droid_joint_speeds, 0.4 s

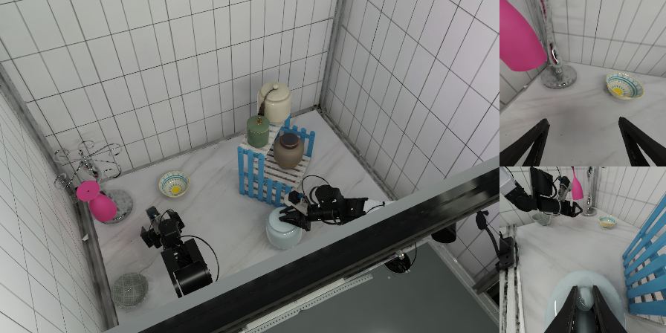R joints 46 50 22 4 -9 -3, 200 -61 171, 51 75 -41, 82 -57 -1, 22. L joints 1 92 25 47 -8 -8, 404 331 112, 93 14 -34, 19 -98 10, 93. Camera -384 341 1333, 56 -26 -79, -43 -90 0

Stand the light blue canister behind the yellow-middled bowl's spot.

[0.13, 0.77, 0.35, 0.41, 0.11, 0.04, 0.80, 0.00, 0.00, 0.00, 0.00, 0.00, 0.00, 0.00]
